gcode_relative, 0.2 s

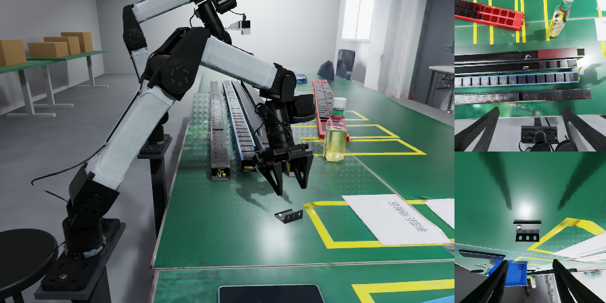R 410 -153 75, 21 -39 -90, 87 50 -1, 68. L 271 356 314, 46 1 -89, 0 -100 -1, 95. Camera 269 -826 407, -1 94 -34, 100 1 0

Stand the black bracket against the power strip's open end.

T1 G91 G1 X0.0 Y0.0 Z0.0 A0.0 B0.2 C0.0 S69.7
